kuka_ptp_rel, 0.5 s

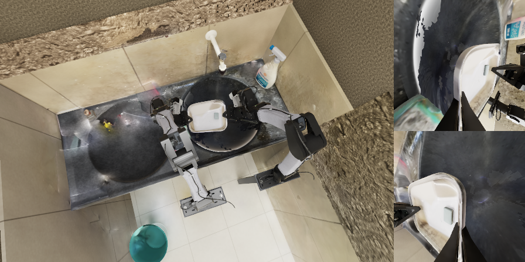R joints 9 104 54 -12 -25 32, 373 -53 33, 34 49 -80, -19 -80 -57, 4. L joints 8 126 86 -52 46 17, 404 127 35, 5 -70 -71, -16 -71 69, 3. Camera 69 201 1025, 26 -9 -96, -31 -95 0

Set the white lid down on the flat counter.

R: PTP_REL {A1 0.10, A2 -0.18, A3 0.00, A4 -0.04, A5 0.25, A6 0.13}
R: GRIP(0.0)
L: GRIP(0.0)
